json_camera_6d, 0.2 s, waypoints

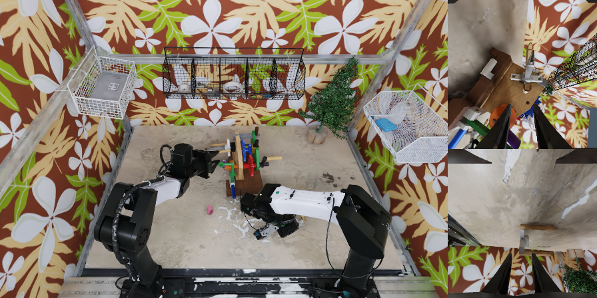R 238 263 825, 54 39 74, -34 -70 62, 31. L -29 31 905, 65 -29 70, -4 -94 -35, 31. Camera 874, 0 -64 -77
{"right": {"position": [0.238, 0.263, 0.825], "rotation": [-0.766, 0.592, 0.250, -0.342, -0.704, 0.622], "gripper": 0.031}, "left": {"position": [-0.029, 0.031, 0.905], "rotation": [-0.755, -0.200, 0.625, -0.044, -0.935, -0.352], "gripper": 0.031}}

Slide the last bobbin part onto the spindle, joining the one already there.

{"right": {"position": [0.251, 0.271, 0.841], "rotation": [-0.767, 0.590, 0.253, -0.338, -0.707, 0.621], "gripper": 0.032}, "left": {"position": [-0.029, 0.031, 0.905], "rotation": [-0.755, -0.200, 0.625, -0.044, -0.935, -0.352], "gripper": 0.031}}
